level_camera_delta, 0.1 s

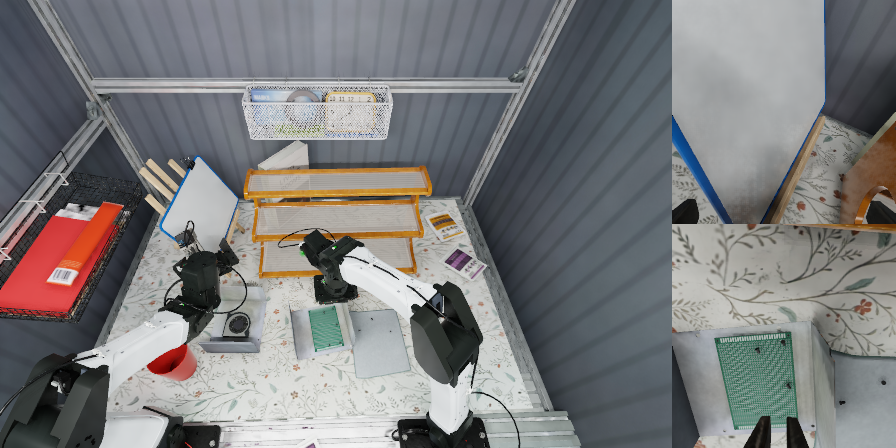R 5 773 382, -4 99 12, 99 2 13, 10. L -329 689 477, -31 28 91, 90 -21 38, 92. Camera 880, 1 77 64, 100 -1 0

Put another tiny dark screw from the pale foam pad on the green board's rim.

R539476483494542502501 L500500500
